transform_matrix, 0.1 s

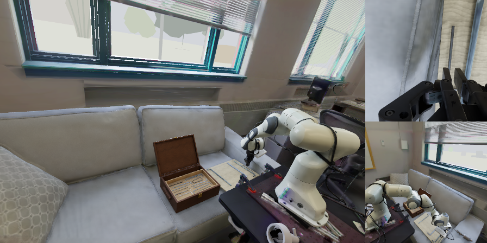R 488 -439 46, -10 -8 -99, -9 99 -7, 9. Camera -196 864 991, 73 -53 -43, -52 -84 16
matrix: -0.991 -0.093 -0.095 0.488 -0.085 0.993 -0.081 -0.439 0.102 -0.072 -0.992 0.046; gripper: 0.009

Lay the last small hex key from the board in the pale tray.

matrix: -0.992 -0.101 -0.082 0.493 -0.095 0.993 -0.073 -0.438 0.088 -0.065 -0.994 0.038
